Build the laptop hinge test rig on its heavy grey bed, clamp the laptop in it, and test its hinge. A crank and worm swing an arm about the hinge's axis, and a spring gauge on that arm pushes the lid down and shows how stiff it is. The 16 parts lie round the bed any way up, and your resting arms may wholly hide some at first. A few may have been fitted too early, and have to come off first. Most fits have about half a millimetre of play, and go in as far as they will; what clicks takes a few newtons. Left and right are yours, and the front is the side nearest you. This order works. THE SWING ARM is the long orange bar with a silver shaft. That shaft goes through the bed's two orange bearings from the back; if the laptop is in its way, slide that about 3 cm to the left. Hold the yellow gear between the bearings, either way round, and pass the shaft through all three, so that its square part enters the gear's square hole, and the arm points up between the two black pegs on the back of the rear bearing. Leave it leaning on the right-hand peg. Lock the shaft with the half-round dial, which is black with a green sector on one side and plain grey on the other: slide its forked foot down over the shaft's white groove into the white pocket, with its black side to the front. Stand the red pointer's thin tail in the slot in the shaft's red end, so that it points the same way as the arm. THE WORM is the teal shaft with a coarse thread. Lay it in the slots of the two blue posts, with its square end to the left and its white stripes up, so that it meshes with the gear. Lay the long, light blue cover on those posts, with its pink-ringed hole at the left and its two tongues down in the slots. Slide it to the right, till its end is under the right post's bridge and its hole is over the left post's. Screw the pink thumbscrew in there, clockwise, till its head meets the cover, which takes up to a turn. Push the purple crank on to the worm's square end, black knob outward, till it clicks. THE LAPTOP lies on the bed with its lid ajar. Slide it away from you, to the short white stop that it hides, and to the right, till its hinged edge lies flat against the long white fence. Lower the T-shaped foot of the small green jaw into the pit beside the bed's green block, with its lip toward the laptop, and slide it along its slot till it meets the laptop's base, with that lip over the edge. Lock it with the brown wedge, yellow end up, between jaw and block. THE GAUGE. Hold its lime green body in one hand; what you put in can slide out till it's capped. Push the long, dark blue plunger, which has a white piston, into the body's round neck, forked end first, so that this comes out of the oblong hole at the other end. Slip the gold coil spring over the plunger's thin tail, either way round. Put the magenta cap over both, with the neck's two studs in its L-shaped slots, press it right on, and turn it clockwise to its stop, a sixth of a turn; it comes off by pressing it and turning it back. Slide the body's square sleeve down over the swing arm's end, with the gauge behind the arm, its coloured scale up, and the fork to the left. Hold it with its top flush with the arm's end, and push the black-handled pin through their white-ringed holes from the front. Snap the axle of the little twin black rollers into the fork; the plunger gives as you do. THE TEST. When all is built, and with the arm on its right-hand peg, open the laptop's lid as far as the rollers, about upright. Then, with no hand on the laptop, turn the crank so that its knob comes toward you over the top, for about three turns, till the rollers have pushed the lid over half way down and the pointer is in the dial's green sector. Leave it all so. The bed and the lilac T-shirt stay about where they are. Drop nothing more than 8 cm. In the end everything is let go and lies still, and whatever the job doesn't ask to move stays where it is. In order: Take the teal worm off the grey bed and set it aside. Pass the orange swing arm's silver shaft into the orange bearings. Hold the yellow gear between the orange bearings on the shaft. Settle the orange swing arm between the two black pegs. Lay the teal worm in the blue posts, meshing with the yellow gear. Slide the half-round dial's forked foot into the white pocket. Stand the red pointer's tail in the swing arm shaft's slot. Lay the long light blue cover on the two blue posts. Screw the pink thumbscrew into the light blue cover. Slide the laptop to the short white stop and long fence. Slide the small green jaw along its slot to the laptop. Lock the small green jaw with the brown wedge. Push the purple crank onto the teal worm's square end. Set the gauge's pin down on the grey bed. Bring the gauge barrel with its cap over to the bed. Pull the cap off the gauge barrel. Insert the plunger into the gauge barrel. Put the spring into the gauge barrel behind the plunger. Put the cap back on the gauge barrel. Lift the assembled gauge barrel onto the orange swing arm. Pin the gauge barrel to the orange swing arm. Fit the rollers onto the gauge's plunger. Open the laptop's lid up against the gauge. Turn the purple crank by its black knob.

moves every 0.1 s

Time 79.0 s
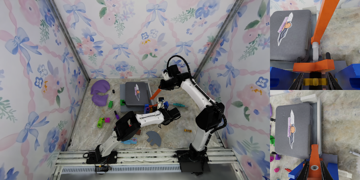C553 R551670391464584541593534511020 L544695363483552583598514511047

R500499506
R500499506 L501501500500500500489
R500499506 L501501500500500499489
R500499506 L501501500500500499494
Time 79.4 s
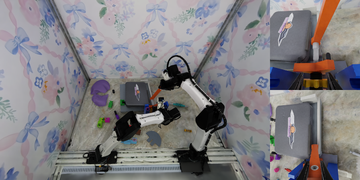C553 R551670391464584541593534512020 L544695363483552584598514512042

R500499506
R500499506
R500499505
R500499504
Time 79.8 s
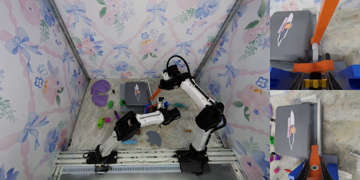C553 R551670391464584541593534512020 L544695363483552584598514512042

R500498503
R501498503
R501498502
R500498502 L500502499
